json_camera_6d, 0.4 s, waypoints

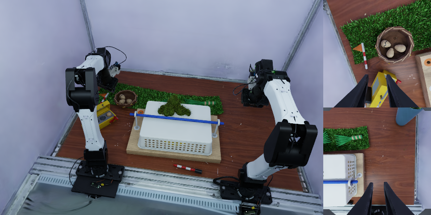R 375 -14 952, 5 34 94, 99 11 -9, 26. L -271 -95 1145, 0 45 90, 90 38 -19, 40. Camera 882, 1 -71 -71
{"right": {"position": [0.375, -0.014, 0.952], "rotation": [0.137, -0.935, 0.327, 0.989, 0.114, -0.090], "gripper": 0.026}, "left": {"position": [-0.271, -0.095, 1.145], "rotation": [0.428, -0.810, 0.402, 0.904, 0.382, -0.192], "gripper": 0.040}}

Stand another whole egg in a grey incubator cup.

{"right": {"position": [0.375, -0.014, 0.952], "rotation": [0.138, -0.935, 0.326, 0.989, 0.115, -0.091], "gripper": 0.026}, "left": {"position": [-0.229, -0.061, 1.201], "rotation": [0.613, -0.712, 0.343, 0.774, 0.453, -0.442], "gripper": 0.041}}
